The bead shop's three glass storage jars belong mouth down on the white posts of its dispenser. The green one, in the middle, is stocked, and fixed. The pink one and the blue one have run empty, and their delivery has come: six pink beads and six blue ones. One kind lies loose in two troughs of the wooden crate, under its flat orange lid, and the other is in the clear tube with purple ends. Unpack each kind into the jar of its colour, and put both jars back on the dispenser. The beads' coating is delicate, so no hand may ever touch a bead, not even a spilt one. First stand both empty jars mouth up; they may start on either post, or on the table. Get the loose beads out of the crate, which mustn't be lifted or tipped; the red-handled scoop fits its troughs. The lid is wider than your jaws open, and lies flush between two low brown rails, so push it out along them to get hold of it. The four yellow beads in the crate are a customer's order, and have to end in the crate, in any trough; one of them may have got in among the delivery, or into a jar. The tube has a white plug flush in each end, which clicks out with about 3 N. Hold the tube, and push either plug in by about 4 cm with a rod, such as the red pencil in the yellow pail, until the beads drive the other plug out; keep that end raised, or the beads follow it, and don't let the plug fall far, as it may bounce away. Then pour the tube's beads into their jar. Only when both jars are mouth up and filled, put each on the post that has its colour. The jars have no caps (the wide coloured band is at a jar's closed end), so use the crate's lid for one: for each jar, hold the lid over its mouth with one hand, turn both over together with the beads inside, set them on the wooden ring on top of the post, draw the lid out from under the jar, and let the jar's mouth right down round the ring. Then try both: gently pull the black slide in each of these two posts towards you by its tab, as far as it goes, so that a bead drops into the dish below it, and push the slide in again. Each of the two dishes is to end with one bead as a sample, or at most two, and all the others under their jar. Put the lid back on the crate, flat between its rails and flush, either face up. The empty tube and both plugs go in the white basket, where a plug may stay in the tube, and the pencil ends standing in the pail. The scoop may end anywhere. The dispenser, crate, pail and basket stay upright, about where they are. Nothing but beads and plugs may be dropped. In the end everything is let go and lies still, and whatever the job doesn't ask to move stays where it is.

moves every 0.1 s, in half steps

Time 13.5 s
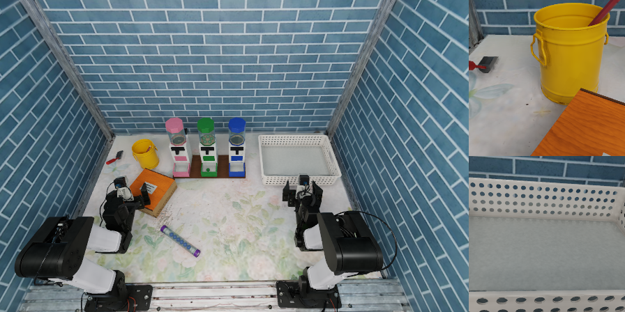C551 R568693373511518598599488491093 L403696368481521596598503519093

L505518498486498497500
L508538497470496494500
L529508514469496492500
L548468535474498489500
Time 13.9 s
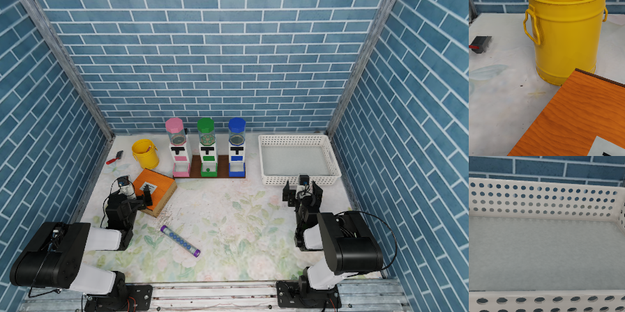C551 R568693373511518598599488491093 L406698369482531593598503518093

L565436548478498491500
L567432549476496490500
L565440546471494492500
L563444543468492493500
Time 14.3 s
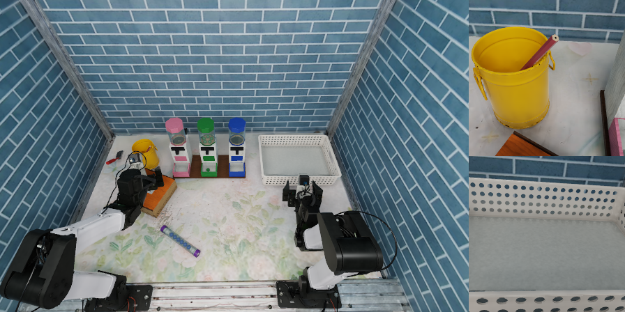C551 R568693373511518598599488491093 L419681381487536592599499515093

L563444541468488498500
L563452541468486500500
L564450543469486502500
L564442545475486503500
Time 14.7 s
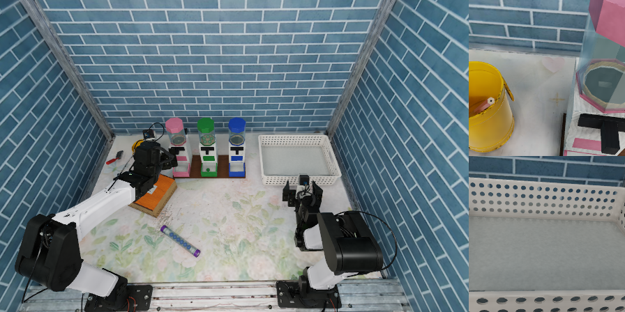C551 R568693373511518598599488491093 L433668391486545588599498517093

L561436546480488502500
L560434544484488502500
L545450533488488504500
L531466524490490503500
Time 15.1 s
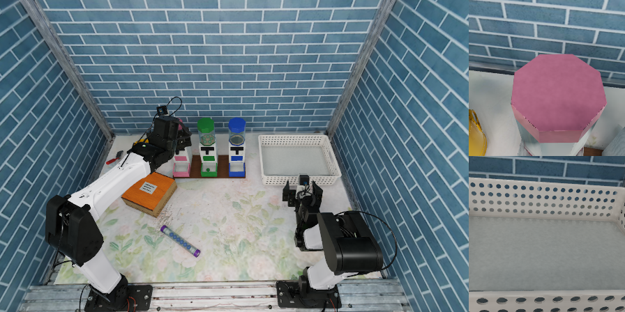C551 R568693373511518598599488491093 L444655401485547587598498519093

L509492506491492505500
L496502498492492503500
L494504493494494504500
L497500497
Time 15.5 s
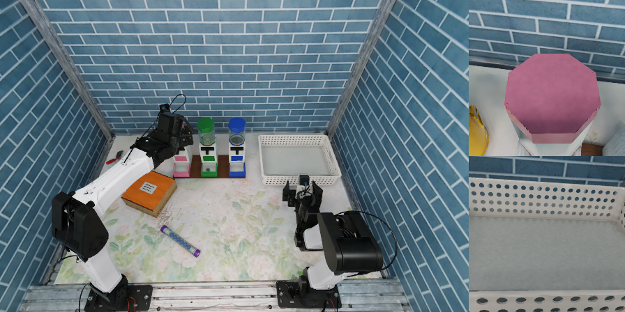C551 R568693373511518598599488491093 L446655401482550585598500520093

L498494499
L499492502
L499492502
L500496500
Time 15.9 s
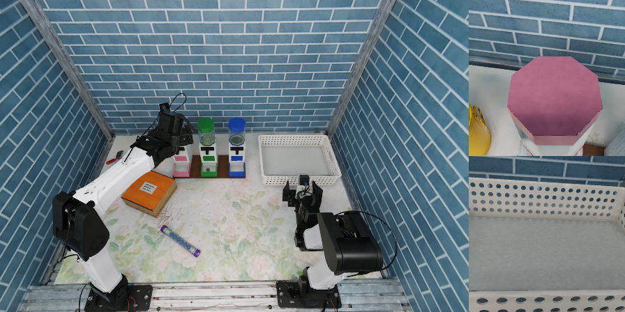C551 R568693373511518598599488491093 L445654401481550584598500522093

hold
hold
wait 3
L504500510503504499500
L507500520503508497500
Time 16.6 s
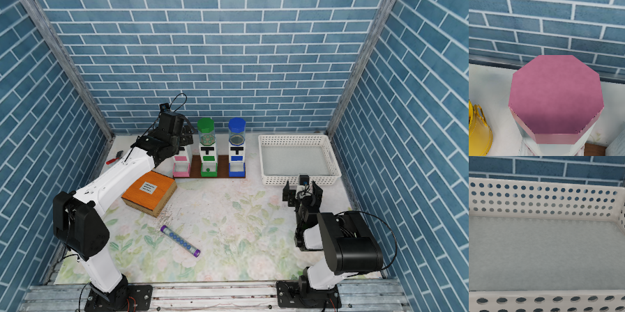C551 R568693373511518598599488491093 L445655401481551584598501522093

L505510536503508497500
L499516549505510498500
L492522562504508500500
L484526565504506500500
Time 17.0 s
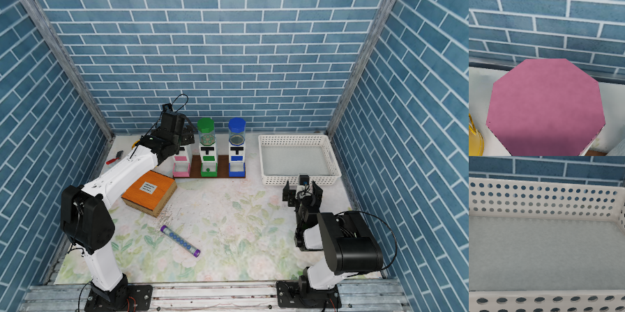C551 R568693373511518598599488491093 L445660407482552584598501520093

L487520564505506498500
L492516557505506498500
L494506547505506498500
L496500542507506499500
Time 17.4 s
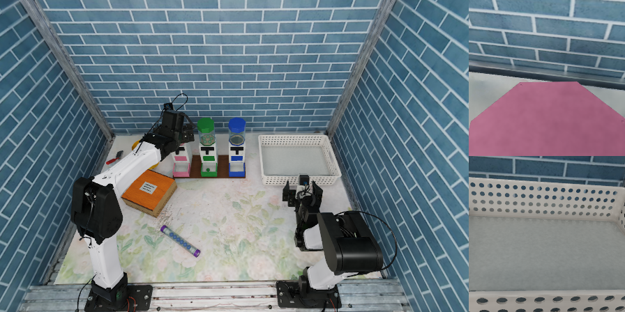C551 R568693373511518598599488491093 L444665415482552583598501520093

L496496531507504499500
L497494524505504498500
L497492518504504500500
L497490514504504500500
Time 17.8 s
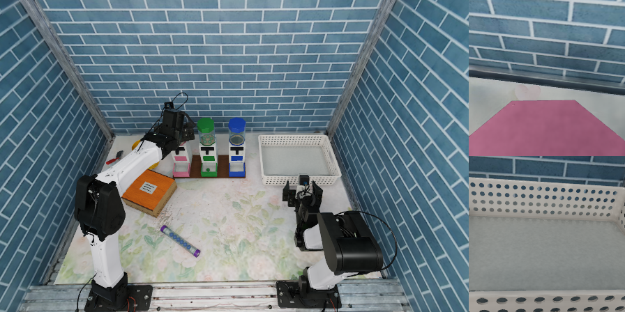C551 R568693373511518598599488491093 L444665417483552584598501520093

L496492509
L496494509
L496494509504504500460
L496494509503502499460
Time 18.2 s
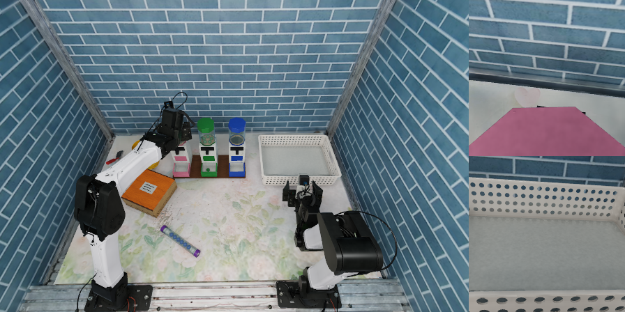C551 R568693373511518598599488491093 L443665418483551584598501519070

L498496506503502499468
L500498504503502499477
L500498504503502499477
L498498504503502499477
R493512495493500512500 L499492502
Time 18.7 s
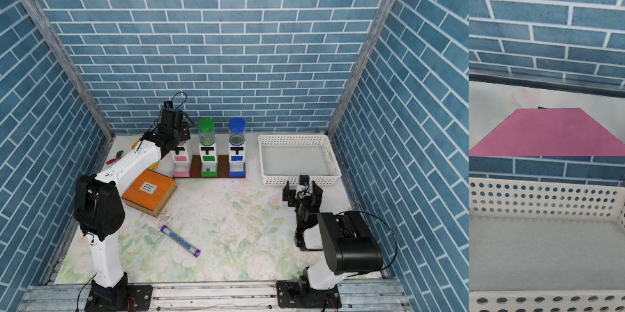C551 R568694373511518598599488491093 L443665418483551584598501519066

R485522490488500523500 L497488501
R469510485488496536500 L496478498505500498490
R455490484493494545500 L495466496508500497490
R445474482496492552500 L494452493510500496490
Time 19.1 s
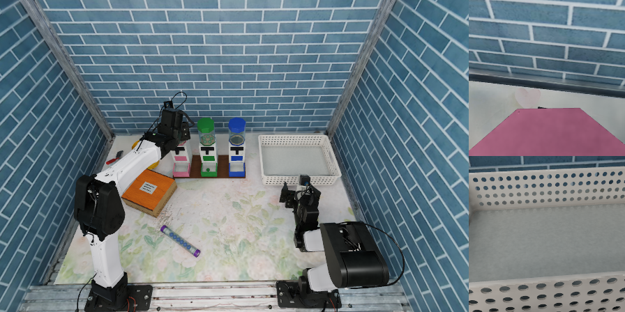C551 R564694371507523597600502492093 L443665418484551584598501519066

R440474482494492556500 L494440489513500495490
R438474481491492559500 L495428487516500493490
R437472485488492560500 L494414483520500493490
R436464487488492560500 L507406466521504491490
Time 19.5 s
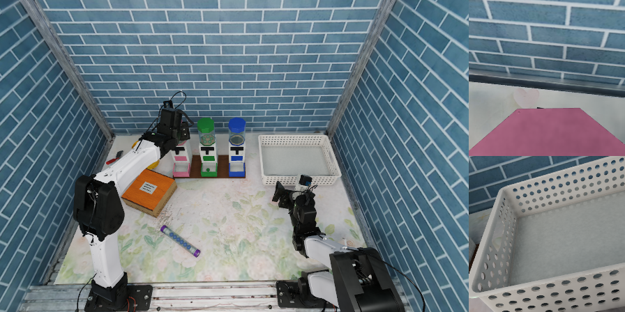C551 R554689368496526597596528497093 L443664418485551585598500517066

R435462489488492560500 L520400450523506492490
R443466487486492555500 L539410432520510489490
R447468487487494549500 L556426421518512488490
R454470490489494543500 L562440422514514486490
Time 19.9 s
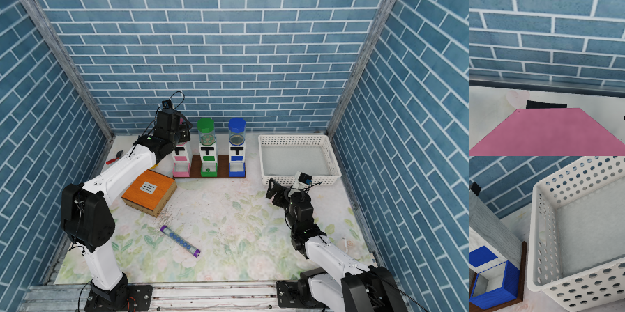C551 R547685366487528595587549498093 L446657411489548587599498513066

R449464488487494547500 L564450422512510475490
R444456488488494551500 L560452423512506464490
R455458493492496540500 L539452442513502469490
R456454491490496541500 L533450451512498460490
